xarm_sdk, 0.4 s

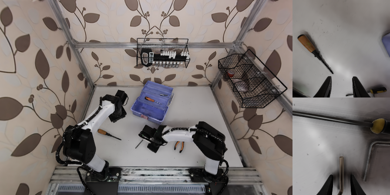R 167 7 14, 8 13 -99, 85 -53 0, 28. L 304 242 150, 19 15 -97, 55 -84 -2, 33. Camera -127 45 885, 64 1 -77, 1 -100 -1
right.set_servo_cartesian([166.7, 6.9, 13.7, -179.9, -8.7, 58.2])
right.set_gripper_position(254)
left.set_servo_cartesian([303.6, 242.5, 150.2, -178.9, -14.0, 33.0])
left.set_gripper_position(305)

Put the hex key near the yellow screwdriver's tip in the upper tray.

right.set_servo_cartesian([167.0, 7.6, 4.2, -180.0, -8.7, 58.2])
right.set_gripper_position(100)
left.set_servo_cartesian([303.6, 242.7, 150.2, -178.8, -14.1, 32.9])
left.set_gripper_position(311)
